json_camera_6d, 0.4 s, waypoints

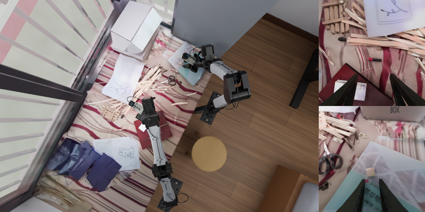R 166 -275 1116, -68 -14 72, 27 -96 7, 32. L -104 25 1061, -36 -14 92, 51 -86 6, 70. Camera 1127, 0 -7 -100
{"right": {"position": [0.166, -0.275, 1.116], "rotation": [-0.679, -0.247, -0.691, 0.274, -0.959, 0.074], "gripper": 0.032}, "left": {"position": [-0.104, 0.025, 1.061], "rotation": [-0.782, -0.490, -0.384, 0.507, -0.859, 0.064], "gripper": 0.070}}

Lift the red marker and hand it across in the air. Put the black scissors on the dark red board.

{"right": {"position": [0.162, -0.261, 1.061], "rotation": [-0.785, -0.089, -0.613, 0.110, -0.994, 0.003], "gripper": 0.048}, "left": {"position": [-0.104, 0.024, 1.058], "rotation": [-0.784, -0.484, -0.387, 0.505, -0.862, 0.056], "gripper": 0.070}}
